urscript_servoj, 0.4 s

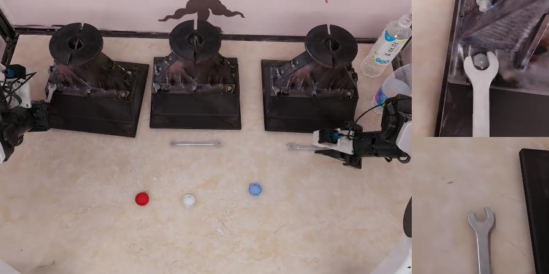R joints -16 113 69 -42 -46 -105, 376 -289 54, 25 67 -70, 96 -10 26, 26. L joints 15 102 58 -2 18 6, 449 380 93, 72 -11 -68, -1 -99 15, 8. Camera 2 1 873, 43 -1 -90, 1 -100 2
servoj([-0.2723, 1.9691, 1.2055, -0.7359, -0.7957, -1.8340]) # right
rq_move(185) # right
servoj([0.2691, 1.7816, 1.0111, -0.0429, 0.3069, 0.1003]) # left
rq_move(232) # left

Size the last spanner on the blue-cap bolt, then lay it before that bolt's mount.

servoj([-0.2962, 1.4876, 0.6607, -0.1182, -0.6762, -1.0054]) # right
servoj([0.2747, 1.7924, 1.0196, -0.0573, 0.3258, 0.3292]) # left
rq_move(255) # left
